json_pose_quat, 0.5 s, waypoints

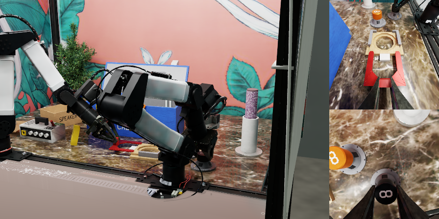R 151 -351 40, 40 -12 -91, -26 -96 1, 42. L 189 -24 38, 4 -78 -62, -100 -6 0, 22. Camera -973 -642 518, 90 34 -27, 35 -94 0
{"right": {"position": [0.151, -0.351, 0.040], "rotation": [0.034, 0.968, -0.129, 0.210], "gripper": 0.042}, "left": {"position": [0.189, -0.024, 0.038], "rotation": [0.300, 0.655, -0.618, 0.315], "gripper": 0.022}}

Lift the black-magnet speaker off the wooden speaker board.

{"right": {"position": [0.152, -0.350, 0.038], "rotation": [0.029, 0.969, -0.128, 0.212], "gripper": 0.068}, "left": {"gripper": 0.000}}
